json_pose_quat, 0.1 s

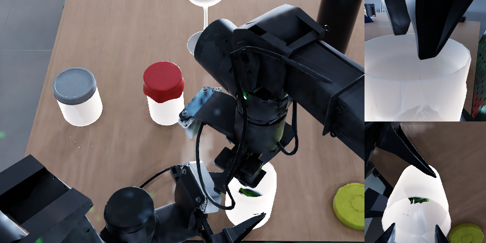R 336 -49 127, 2 1 -100, 82 -58 1, 35. L 332 -41 52, 43 -90 -4, -90 -43 -1, 70. Camera -1 5 705, 58 6 -81, 4 -100 -5
{"right": {"position": [0.336, -0.049, 0.127], "rotation": [0.000, 0.888, 0.459, 0.010], "gripper": 0.035}, "left": {"position": [0.332, -0.041, 0.052], "rotation": [0.368, 0.609, -0.388, 0.585], "gripper": 0.070}}

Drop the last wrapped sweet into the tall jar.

{"right": {"position": [0.336, -0.051, 0.126], "rotation": [0.002, 0.889, 0.459, 0.008], "gripper": 0.036}, "left": {"gripper": 0.030}}
